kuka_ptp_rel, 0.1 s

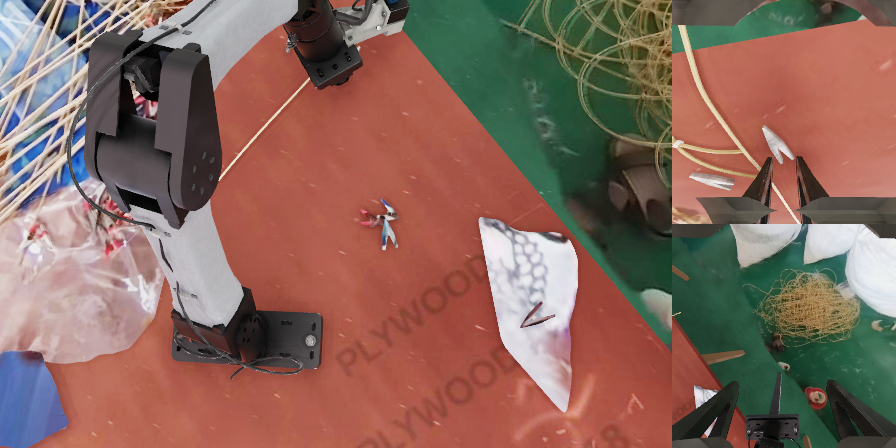R joints -14 76 99 -83 -7 -11, 276 -357 326, 51 -1 -86, -1 -100 0, 92. L joints -16 119 81 -53 0 45, 359 208 15, -2 0 -100, -87 -49 1, 26. Camera 2 -4 844, 17 23 -96, 5 -97 -23

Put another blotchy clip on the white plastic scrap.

L: PTP_REL {A1 -0.07, A2 -1.27, A3 1.34, A4 -1.09, A5 -0.11, A6 0.00}
L: GRIP(25.6)
